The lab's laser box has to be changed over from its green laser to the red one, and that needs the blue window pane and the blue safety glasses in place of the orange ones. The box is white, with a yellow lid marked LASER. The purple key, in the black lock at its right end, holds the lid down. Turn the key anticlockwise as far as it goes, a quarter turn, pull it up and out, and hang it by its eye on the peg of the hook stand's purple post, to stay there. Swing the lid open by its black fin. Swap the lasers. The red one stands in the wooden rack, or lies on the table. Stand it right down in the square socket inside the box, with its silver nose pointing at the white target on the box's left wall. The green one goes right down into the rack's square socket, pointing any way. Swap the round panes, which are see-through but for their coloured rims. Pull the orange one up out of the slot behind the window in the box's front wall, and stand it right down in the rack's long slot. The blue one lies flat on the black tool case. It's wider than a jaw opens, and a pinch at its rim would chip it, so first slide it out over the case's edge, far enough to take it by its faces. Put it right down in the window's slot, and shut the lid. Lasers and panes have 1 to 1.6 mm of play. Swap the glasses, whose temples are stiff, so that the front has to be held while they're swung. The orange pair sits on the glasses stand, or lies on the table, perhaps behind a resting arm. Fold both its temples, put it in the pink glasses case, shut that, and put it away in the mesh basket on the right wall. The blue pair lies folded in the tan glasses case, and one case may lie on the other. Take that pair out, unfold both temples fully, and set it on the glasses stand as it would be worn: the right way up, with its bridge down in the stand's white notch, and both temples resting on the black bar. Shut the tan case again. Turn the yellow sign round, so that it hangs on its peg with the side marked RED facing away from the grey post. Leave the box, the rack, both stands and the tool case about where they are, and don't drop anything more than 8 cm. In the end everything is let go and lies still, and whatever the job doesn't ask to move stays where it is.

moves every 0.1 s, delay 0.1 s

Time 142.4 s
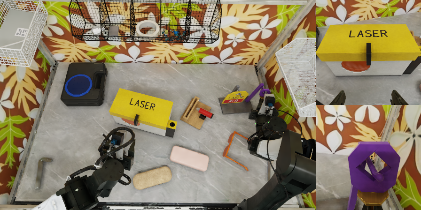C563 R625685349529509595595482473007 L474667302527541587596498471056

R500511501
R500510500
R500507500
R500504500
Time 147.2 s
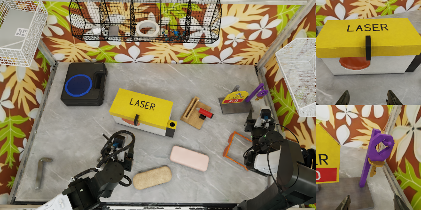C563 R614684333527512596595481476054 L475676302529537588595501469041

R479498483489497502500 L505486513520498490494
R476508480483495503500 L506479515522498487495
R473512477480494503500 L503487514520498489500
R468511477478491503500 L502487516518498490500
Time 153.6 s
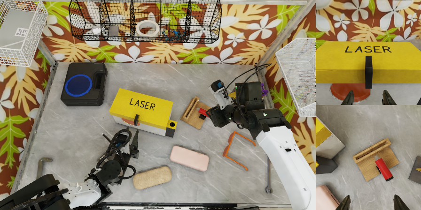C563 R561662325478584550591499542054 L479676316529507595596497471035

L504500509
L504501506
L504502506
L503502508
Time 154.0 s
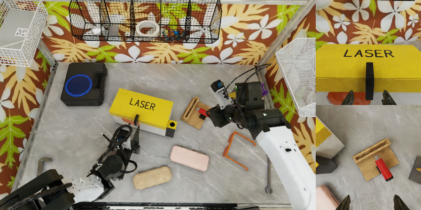C563 R561662325478584550591499542054 L480676319529507595596497471035

L503501508
L504500508
L504501506
L503502504
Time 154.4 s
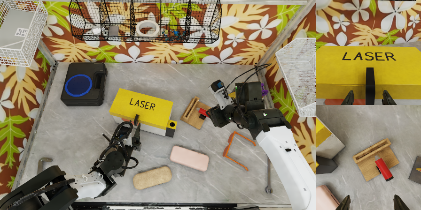C563 R561662325478584550591499542054 L481676322529506595596496471035

L501503501
hold
hold
L500501500500500501495
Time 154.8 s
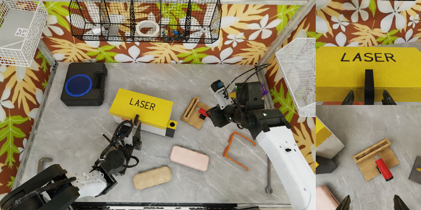C563 R561662325478584550591499542054 L481676323530506595596497471035

L500502500500500501495
L500502500500500501494
L500501500500500501494
L500499500500500500494
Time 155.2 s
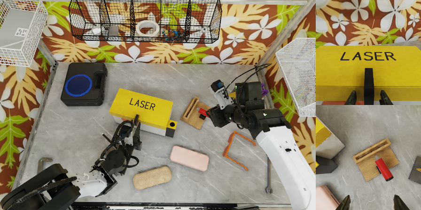C563 R561662325478584550591499542054 L481676323530507595596497471028

L500499500500500500494
L500499500500500500494
L500499500500500500494
L500499500500500500494
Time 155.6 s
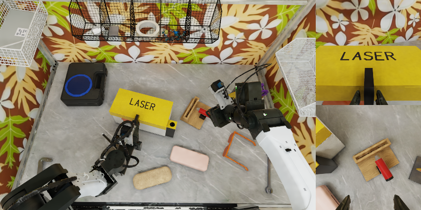C563 R561662325478584550591499542054 L481676323530507595596498470018

L500499500500500500494
L500499500500500500495
L500499500500500500495
L500499500500500500495
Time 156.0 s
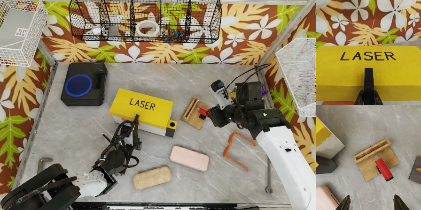C563 R561662325478584550591499542054 L481676323530507595595498470010

L500499500500500500495
L499499500500500500495
L500499500500500500495
L500499500500500500507
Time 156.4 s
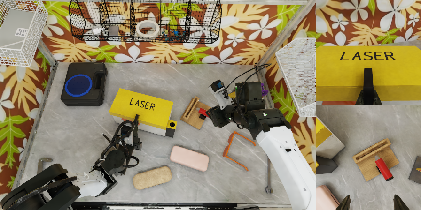C563 R561662325478584550591499542054 L481676323530507595595498470010

hold
hold
hold
L499499500500500500508
hold
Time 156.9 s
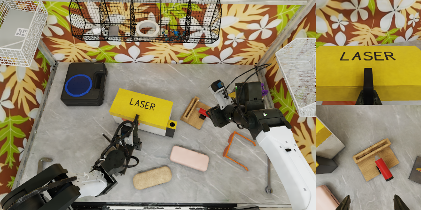C563 R561662325478584550591499542054 L481676323530507595595498470010

hold
hold
hold
L500492501501500499500
L500484503503500499500
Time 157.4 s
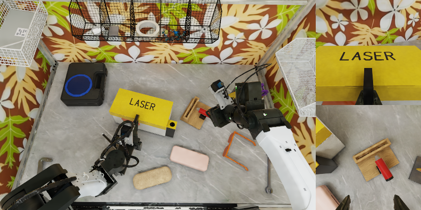C563 R561662325478584550591499542054 L481676323530507595595498470010

L501477505504500499500
L501471506506500498500
L502467508507499497500
L502463509509499496500
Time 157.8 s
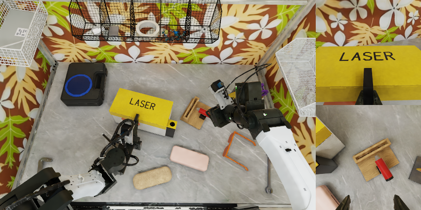C563 R561662325478584550591499542054 L481675323531510595595499469011

L503460511511499496500
L504458512512499495500
L504457512512499494500
L504458512512499494500
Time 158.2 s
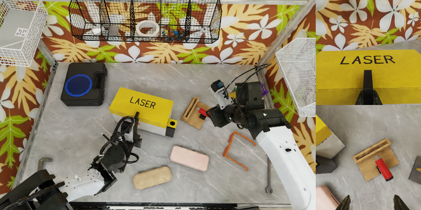C563 R561662325478584550591499542054 L482672325531509595595500469011

L504459512509499495500
L504460512507499496500
L504462512503499497500
L504464512501500497500
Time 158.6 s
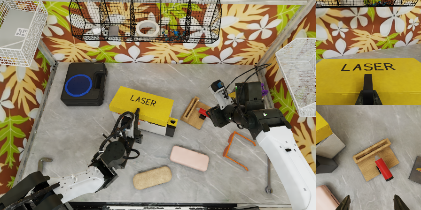C563 R561662325478584550591499542054 L482667327530507595595500470011

L504466512500500498500
L504467513499500498500
L505469513497499499500
L505471514496499499500
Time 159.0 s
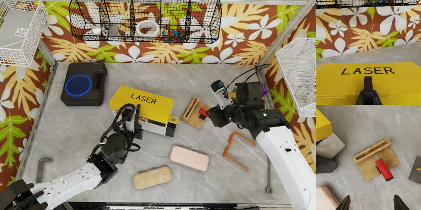C563 R561662325478584550591499542054 L483663330530514594595499469011

L505473514494499500500
L505475514493500500500
L505478514492500500500
L504479514492500500500
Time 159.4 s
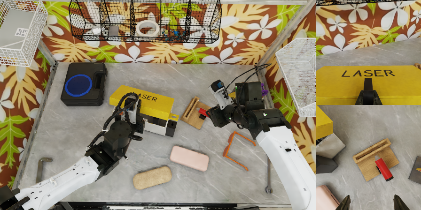C563 R561662325478584550591499542054 L484660333529525592595499470010

L505481514492499500500
L505483514492499501500
L505484515492499501500
L505485516492499501500
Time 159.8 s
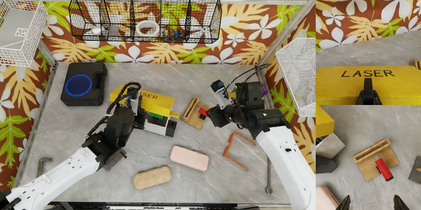C563 R561662325478584550591499542054 L485657336529538588595498470010

L505487516492499501500
L505488517491498501500
L505489517491498501500
L505490517491498501500
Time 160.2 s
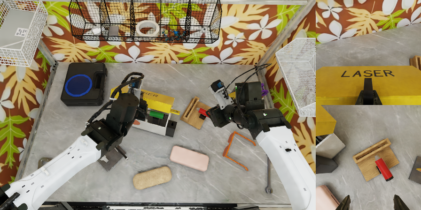C563 R561662325478584550591499542054 L486655340527550582595498470010

L505492517492498501500
L505493518492498501500
L505494518491499501500
L505494519491499502500
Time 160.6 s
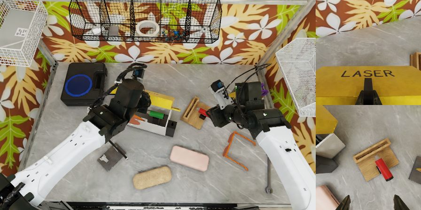C563 R561662325478584550591499542054 L487654343525560576596497471010

L505495519491498502500
L505496519492498502500
L505497518492498502500
L505497519492498502500
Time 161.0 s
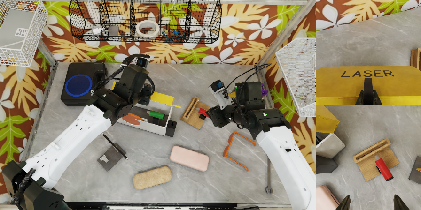C563 R561662325478584550591499542054 L488653346522570567596497471010

L505498519493498501500
L505499519495498501500
L505500519497498500500
L506500521
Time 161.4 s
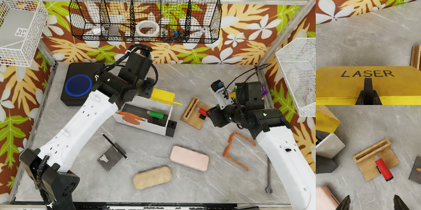C563 R561662325478584550591499542054 L489652349520578559596497471010

L506501523500498500500
L507501525500498499500
L507502526
L507503526503499498500
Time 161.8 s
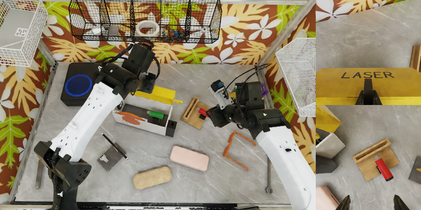C563 R561662325478584550591499542054 L490652353519581555596497471010

L507504525504499498500
L507505524505499497500
L507506524505499497500
L507506524505499497500
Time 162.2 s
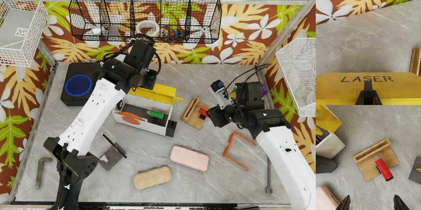C563 R561662325478584550591499542054 L491652355520581555596497471010

L507507526505499497500
L507507527505499497500
L506507523505498498500
L505506520504498498500
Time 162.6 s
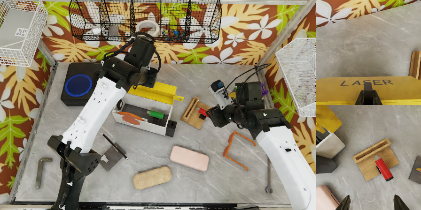C563 R561662325478584550591499542054 L492653358521580556595496470010

L504506517504498498500
L504506516504498498523
L504506516504498498523
L503508513502498499513
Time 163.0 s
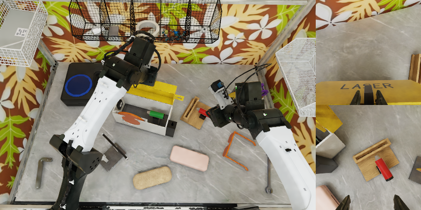C563 R561662325478584550591499542054 L492652360522579558595495471026

L504510508
L504510506
L504514505
L504518504498499502500
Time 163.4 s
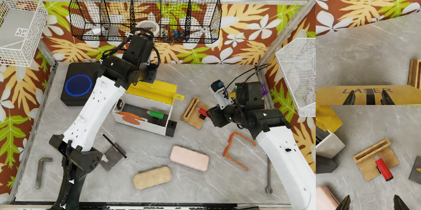C563 R561662325478584550591499542054 L493650362523576560596494471032

L503519504497499502500
L503519504497499502500
L503519504497499502500
L503519504497499502500
L503518503498499502500
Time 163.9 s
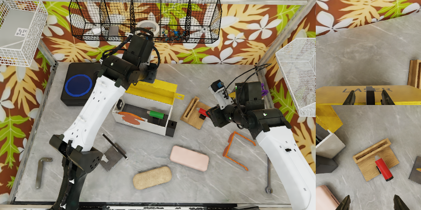C563 R561662325478584550591499542054 L493650362523576560596494471032

L503516503
L502512502
L502505502
L502504502
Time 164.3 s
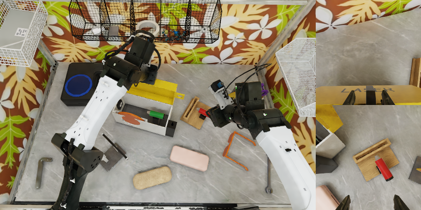C563 R561662325478584550591499542054 L493653362522578559596495471032

L502504502
L502503502
L502503502
L502503502
L502503502
L502503502
L502503502
L502503502
L502503502
L502503502
L502503502
L502503502
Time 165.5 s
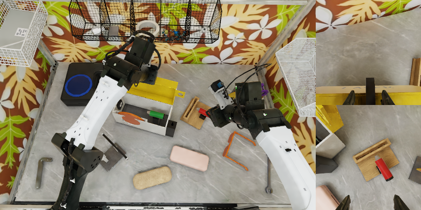C563 R561662325478584550591499542054 L493654363522578559596495471032

L501502501
L500501500500500500500
L500501499
hold
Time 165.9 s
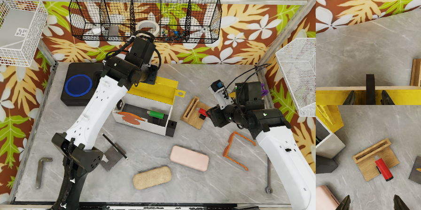C563 R561662325478584550591499542054 L493654363522578559596495471032

hold
hold
hold
hold
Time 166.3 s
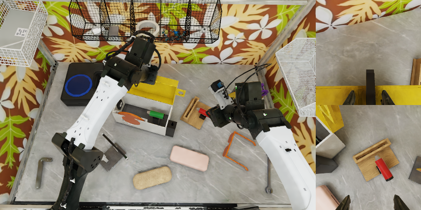C563 R561662325478584550591499542054 L493654363522578558596495471033

L500497499
L500496499
L500495499
L500492499
